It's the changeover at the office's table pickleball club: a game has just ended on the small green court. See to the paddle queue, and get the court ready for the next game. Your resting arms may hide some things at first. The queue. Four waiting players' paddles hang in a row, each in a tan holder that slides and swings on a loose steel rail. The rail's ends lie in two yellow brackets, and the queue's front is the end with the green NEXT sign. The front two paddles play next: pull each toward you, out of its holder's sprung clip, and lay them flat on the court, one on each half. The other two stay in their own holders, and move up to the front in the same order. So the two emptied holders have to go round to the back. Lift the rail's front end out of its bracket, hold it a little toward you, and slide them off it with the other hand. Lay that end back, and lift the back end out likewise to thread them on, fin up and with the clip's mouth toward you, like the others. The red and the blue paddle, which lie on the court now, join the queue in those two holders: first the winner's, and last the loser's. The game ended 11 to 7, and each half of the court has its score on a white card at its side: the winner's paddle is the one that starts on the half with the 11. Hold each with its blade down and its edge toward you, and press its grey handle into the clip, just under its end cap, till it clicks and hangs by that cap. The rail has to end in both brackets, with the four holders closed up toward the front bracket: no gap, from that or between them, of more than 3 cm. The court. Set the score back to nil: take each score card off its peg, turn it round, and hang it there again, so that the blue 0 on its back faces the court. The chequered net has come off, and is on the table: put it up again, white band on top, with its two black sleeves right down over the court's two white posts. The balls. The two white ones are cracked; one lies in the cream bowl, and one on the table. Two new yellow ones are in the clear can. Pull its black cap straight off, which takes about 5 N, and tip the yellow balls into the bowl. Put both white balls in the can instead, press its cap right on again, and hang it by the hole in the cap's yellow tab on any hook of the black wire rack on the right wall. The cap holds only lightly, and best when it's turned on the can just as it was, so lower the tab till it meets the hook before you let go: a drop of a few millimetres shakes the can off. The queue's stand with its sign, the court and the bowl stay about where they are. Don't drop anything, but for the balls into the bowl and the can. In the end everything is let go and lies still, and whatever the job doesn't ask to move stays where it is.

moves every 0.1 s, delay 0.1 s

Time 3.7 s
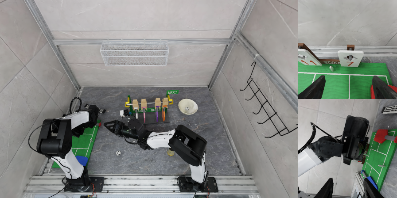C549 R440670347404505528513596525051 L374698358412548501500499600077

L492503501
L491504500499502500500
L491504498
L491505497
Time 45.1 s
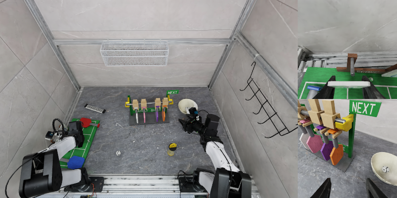C549 R550680367445536575580497560057 L362700335413548507505496600043

L501491503
L500493501
L499496499
L499498498
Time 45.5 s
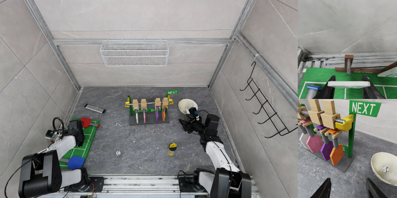C549 R550680367445536575580497560058 L363698336412547507505495600043

hold
hold
hold
hold
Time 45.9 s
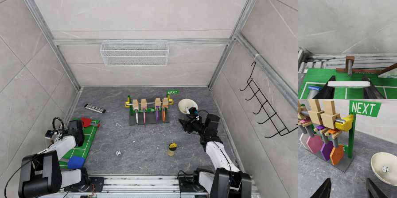C549 R550680367445536576580497560058 L363698335412546507505495600043

L497500501
L494500502
L494500502
L492500503
L491501504
L492502504
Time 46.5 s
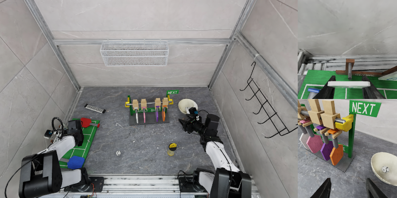C549 R550680367445536576580497560058 L361697335411546506504495600043

L493503505
L493505505
L494506505
L494508505499502497490
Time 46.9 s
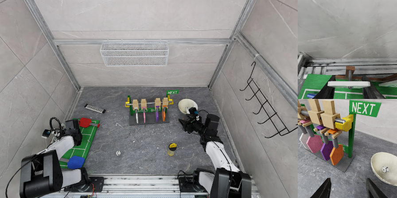C549 R550680367445536576580497560058 L359696336411544505503495600043

L492509505499502497490
L493509504
L496508505501502498490
L499507506501503498490
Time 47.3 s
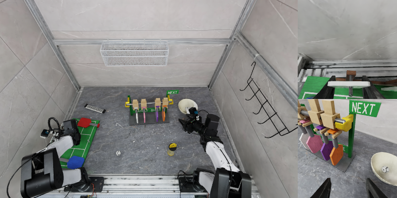C549 R550680367445536576580497560058 L357697336411544504503496600043

L500508504500502497490
L500509503500502497490
L501509502499502497490
L501508502500502497490
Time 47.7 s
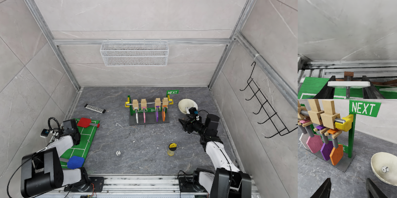C549 R550680367445536576580497560058 L356697336411545505503495600043

L501506501
L500505499
L501504498
L501502498
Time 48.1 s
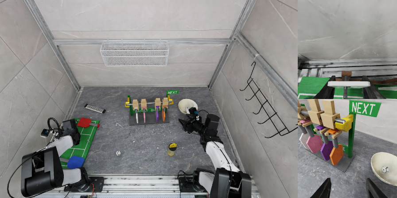C549 R550680367445536576580497560058 L356698337412546507505494600043

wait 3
L500503499
L500506499
L500509500
L500509501
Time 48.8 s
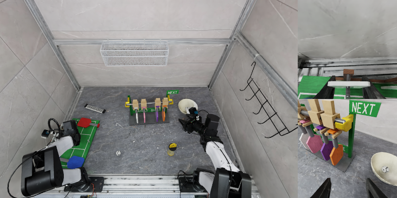C549 R550680367445536576580497560058 L357700336412547506505495600043

L499505502
L499502502
L500501501
L500501501
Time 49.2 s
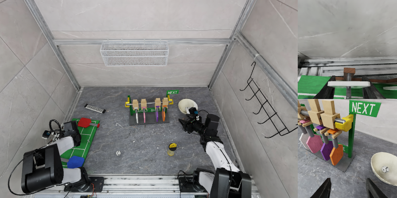C549 R550680367445536576580497560058 L356701336412546506504495600043

L500502501
L500501501
L500502501
L501502501
L501501501
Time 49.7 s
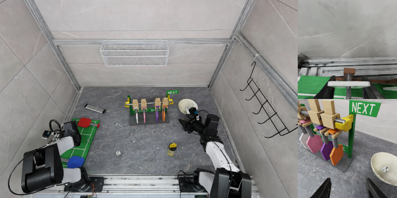C549 R550680367445536576580497560058 L356701336411546506504495600043

L501501501
L501501501
L501501501
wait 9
L500501501500500500528
L500501501500500500528
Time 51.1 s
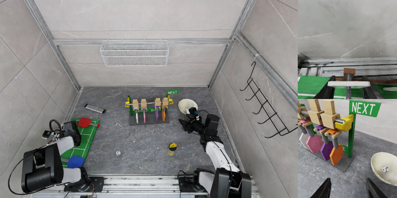C549 R550680367445536576580497560058 L356701337411546506504495600044

L500501501500500500525
L498495498
L497493497500498503500
L497493497500498503500
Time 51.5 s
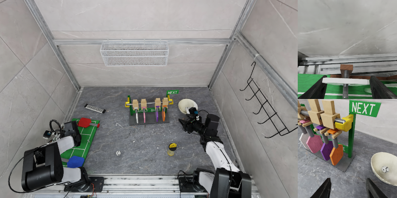C549 R550680367445536576580497560058 L357703337413549508506495600070

L515491495500498503500
L532488494500498503500
L547483495497505496493
L550480494493508491493
L551478492489515484485
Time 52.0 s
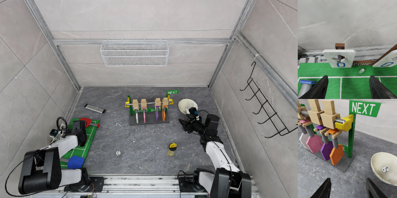C549 R550680367445536576580497560058 L368700339415550513513495599065

L554482492484521479489
L556491490481526477484
L557498491480529476489
L554513492481529479492
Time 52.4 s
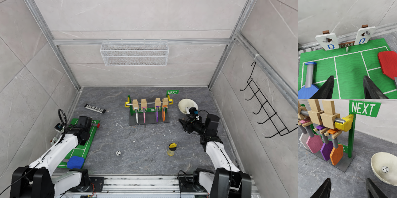C549 R550680367445536576580497560058 L384692342429565528534498594046

L551523494483529480500
L546539497487527483500
L542551498490525484500
L530542498493518489500
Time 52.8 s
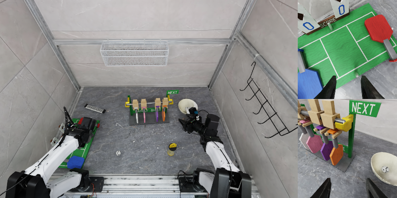C549 R550680367445536576580497560058 L398700341451580534558502581041

L520522504498511492500
L512505509502506495500
L508502506501504497500
L506503502500503498500
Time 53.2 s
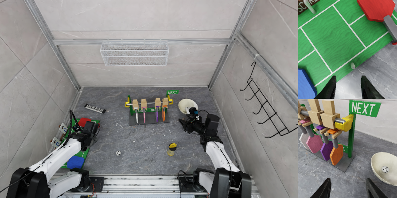C549 R550680367445536576580497560058 L403707341460585535567501575041

L505503500
L503503500
L501503499
L501502499
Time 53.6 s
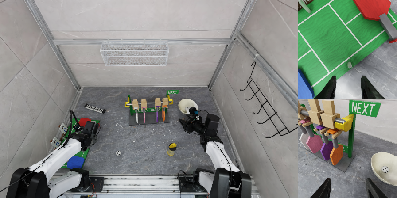C549 R550680367445536576580497560058 L405707341462585536568499573041

hold
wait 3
L498502501
L498504504
L497504504
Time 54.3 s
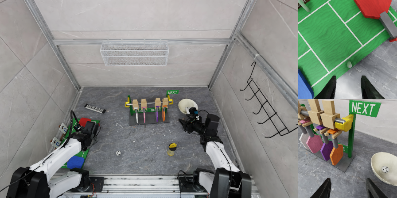C549 R550680367445536576580497560058 L405708341462585536569500573041

L497504506
L496504507
L496504506
L496504506
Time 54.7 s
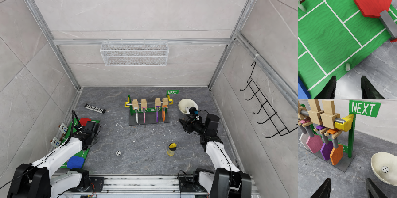C549 R550680367445536576580497560058 L405710343462586536569500572041

L496504507
L495503506
L495504506
L495504506
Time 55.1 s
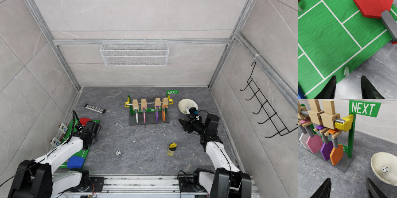C549 R550680367445536576580497560058 L404711344463586536569500572041

L495504505
L494505505
L494505506
L495504505
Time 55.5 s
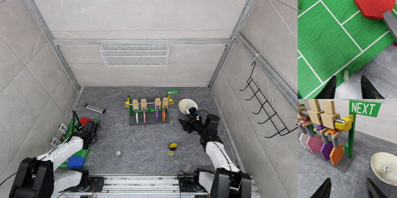C549 R550680367445536576580497560058 L403713345463586536569500572041

L495504506
L495504506
L494504505
L496502504
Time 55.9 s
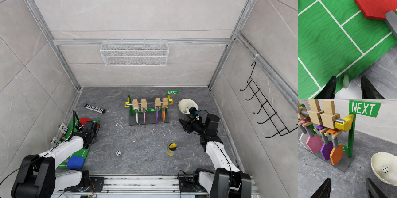C549 R550680367445536576580497560058 L402715346463586536569500572041

L497500504
L497499503
L497499502
L497499502
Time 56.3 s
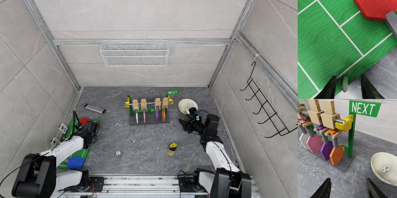C549 R550680367445536576580497560058 L402715346463586536569500572041

L498499501
hold
hold
hold
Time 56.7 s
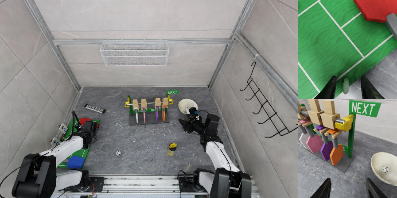C549 R550680367445536576580497560058 L401715347463585536569500572041

L500500501500499500460
L500500501500499500460
L500500501500500500482
L501500501500500500493
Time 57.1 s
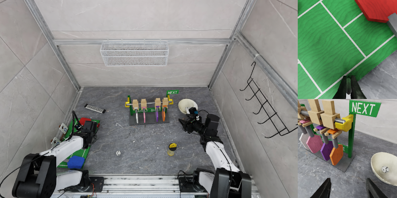C549 R550680367445536576580497560058 L401715347462585536569500573008

L501500501500500500493
L501499501500500500493
L504499502500499500493
L506499502500498500493
L508499502500496500493
L509499502500496500493
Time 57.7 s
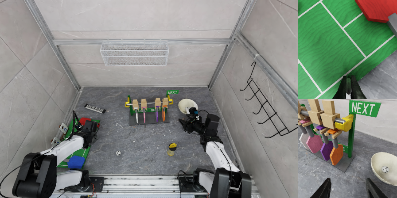C549 R550680367445536576580497560058 L401715347462585535568500573008

L510499501500496499493
L511499501500496499493
L509499500500497499493
L507499500
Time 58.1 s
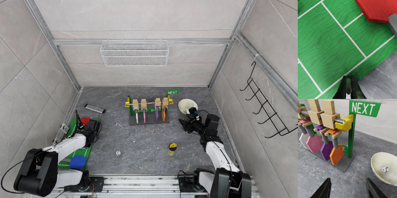C549 R550680367445536576580497560058 L403715348460585534566500575008

L505499499
L504499499
L504499499
L504499499
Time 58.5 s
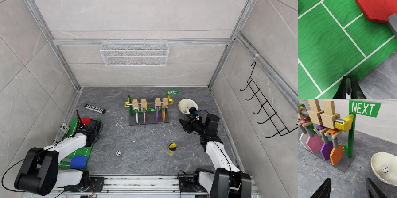C549 R550680367445536576580497560058 L404715348460585534565500576008

L504499499
L503499499
L502499499
hold
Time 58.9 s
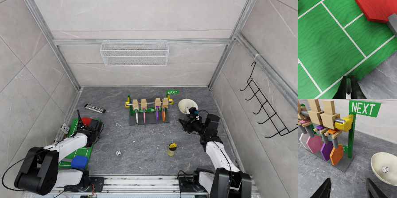C549 R550680367445536576580497560058 L405715348459585534565500576008

hold
hold
hold
hold
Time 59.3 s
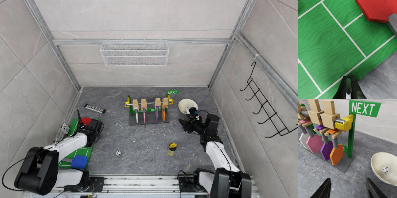C549 R550680367445536576580497560058 L405715348460585534564500577008

L500500499500500500527
L500500499500500500527
L499499500500500500520
L498498502
L497497503
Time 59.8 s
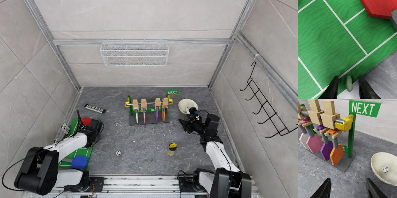C549 R550680367445536576580497560058 L406716347462587532564500577034

L497497504
L502479500501501502500
L508461496500502501500
L524460493495512498500
L534473486488520497500
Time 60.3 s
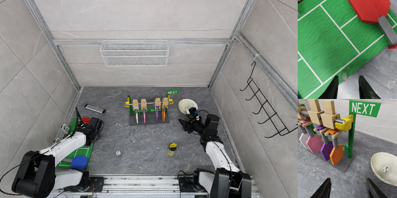C549 R550680367445536576580497560058 L408708349464586536566496575034

L545495479480530495508
L552506476477538493508
L557508479479542490508
L560507482481545488500
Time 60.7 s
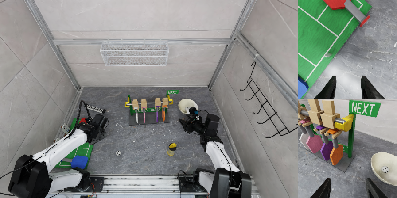C549 R550680367445536576580497560058 L423702346479592534585499553042

L563505485485547486506
L565503486488548485500
L566503487492548483507
L568501488495548482505
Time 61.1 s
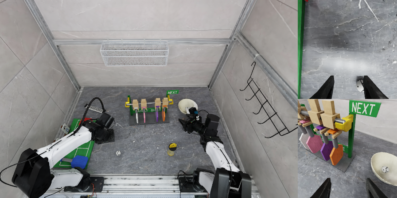C549 R550680367445536576580497560058 L441703343505597525599492512049

L569500491499548480506
L571497493503548478500
L571496495506547475507
L572494495509547474505
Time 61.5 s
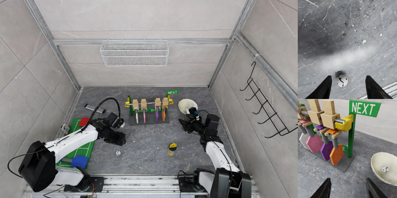C549 R550680367445536576580497560058 L460703339529595513592476469057

L574493496512546472506
L575491496515545470500
L576489496518543468507
L576488497520542466505
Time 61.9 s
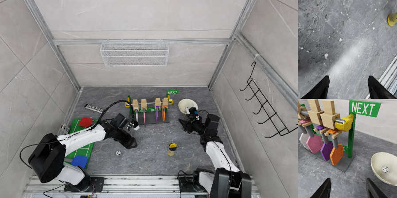C549 R550680367445536576580497560058 L479704336553585502564462433064

L576486496523540464507
L576485496524539463500
L576482496527536461506
L575480495529534460500
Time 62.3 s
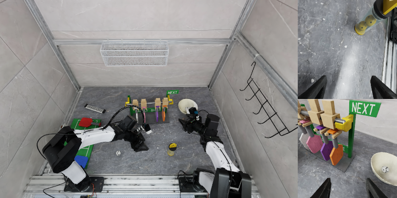C549 R550680367445536576580497560058 L499704333573568491524463410073

L574477495531532458506
L574474495532530456505
L554474498525522465500
L533474499518514474500
